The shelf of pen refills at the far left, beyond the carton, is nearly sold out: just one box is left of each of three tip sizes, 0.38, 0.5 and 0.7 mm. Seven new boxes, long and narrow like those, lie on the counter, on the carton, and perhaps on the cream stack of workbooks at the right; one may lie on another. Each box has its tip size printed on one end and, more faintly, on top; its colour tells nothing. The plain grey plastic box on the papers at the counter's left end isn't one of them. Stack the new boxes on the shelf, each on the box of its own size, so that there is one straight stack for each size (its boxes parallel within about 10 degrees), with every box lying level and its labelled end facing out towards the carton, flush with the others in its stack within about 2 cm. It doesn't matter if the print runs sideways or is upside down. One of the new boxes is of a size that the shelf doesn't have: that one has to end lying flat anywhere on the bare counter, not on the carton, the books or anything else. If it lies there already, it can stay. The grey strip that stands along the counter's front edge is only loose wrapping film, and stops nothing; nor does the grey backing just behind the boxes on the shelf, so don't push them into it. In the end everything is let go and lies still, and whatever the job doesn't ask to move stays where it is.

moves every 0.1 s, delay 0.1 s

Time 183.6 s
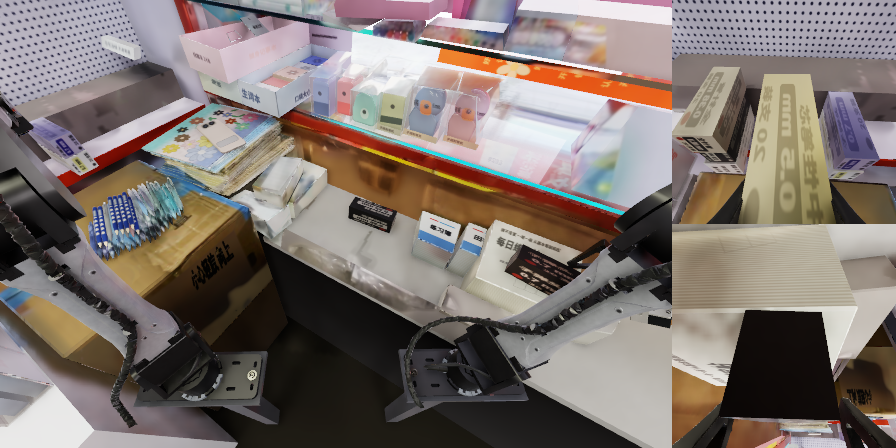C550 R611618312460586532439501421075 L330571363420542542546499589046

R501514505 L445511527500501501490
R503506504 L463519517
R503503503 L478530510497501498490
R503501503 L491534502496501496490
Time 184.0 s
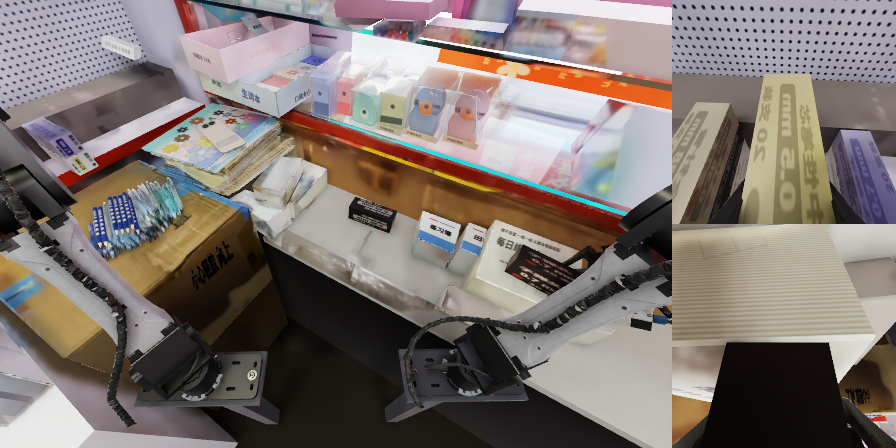C550 R611622312459586531439499421075 L317572370418539543546499589046

R502500503 L494529502496501497490
R500499502499501500460 L495524501497501498490
R498499501498501501460 L495523500497501498490
R494492499498501503469 L495523500497501498490
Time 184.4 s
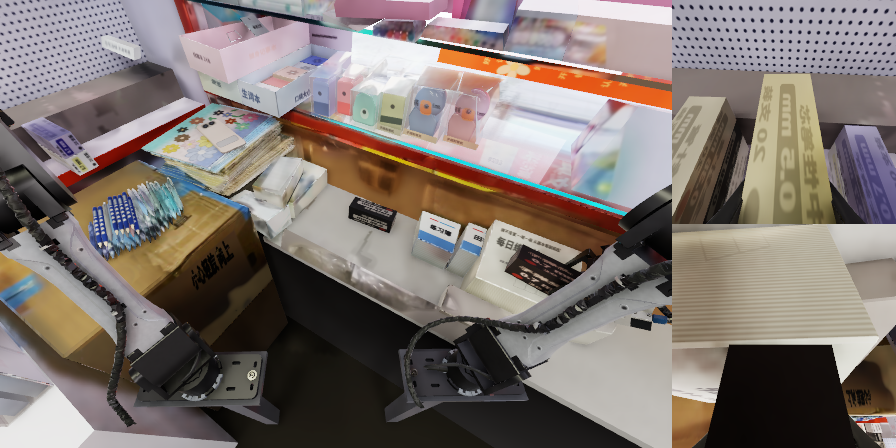C550 R611622313459586531439499421043 L316574370419540543546499589046

R490485498497501505483 L495523500497501498490
R487472500498499504484 L495521501498500498523
R486460504500497501485 L494520501498500499523
R468459507502493501490 L500517497499500499518
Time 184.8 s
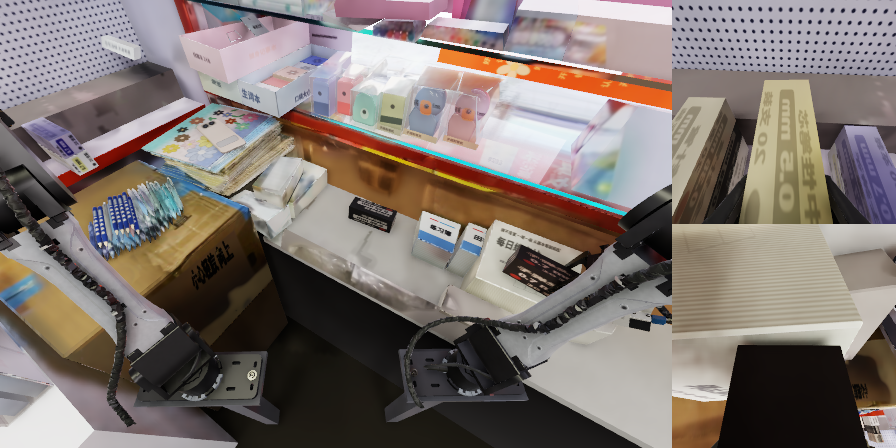C550 R608619312455585528440495420041 L316573371419539543547499588067

R448463508502489503490 L506517493498499499500
R424473507502484507490 L525517485496501498500
R410483506501480512490 L543504478496503499500
R405489507502477513490 L556492481495508502500
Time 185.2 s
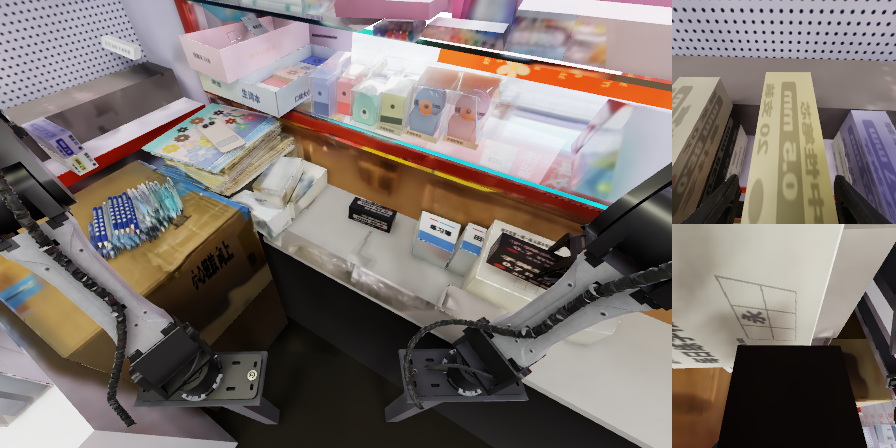C550 R590612315449584520455494411041 L321582367421545542547501588067

R406490508503474513490 L559486490495512504500
R408490510505470512490 L571493495491518504500
R409489512506468512490 L581506494485523502500
R410486516507466512490 L590508485482525501500
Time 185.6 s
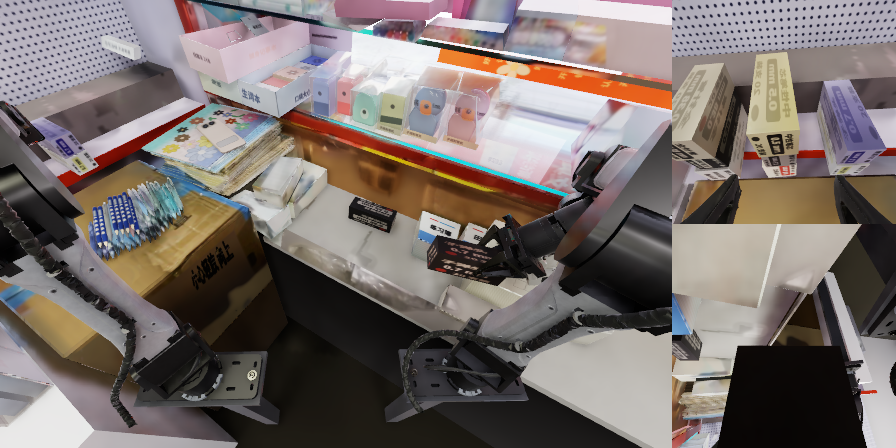C550 R560611317438578497495492400041 L342576362425543550558508581067

R411485522509465511490 L593501479481526502500
R413482528511467511490 L593498471481526503505
R415479535512470511490 L592501466481526504505
R415477538514474512490 L591509462480526503500
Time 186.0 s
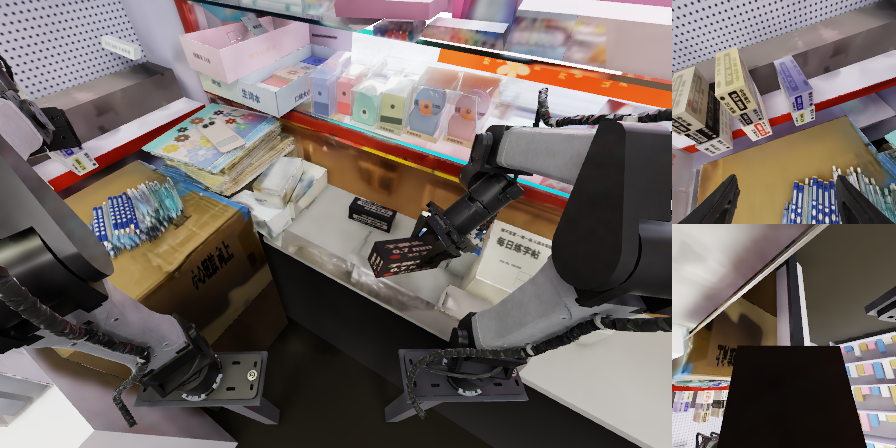C550 R532609321440575473541500409041 L370568355435543562575523562071

R414476536515476513490 L590517459479527503500
R413474532515479514490 L589523457479528504500
R412472530516481515490 L588528454479529505500
R412468530518483516490 L587532454481532506500
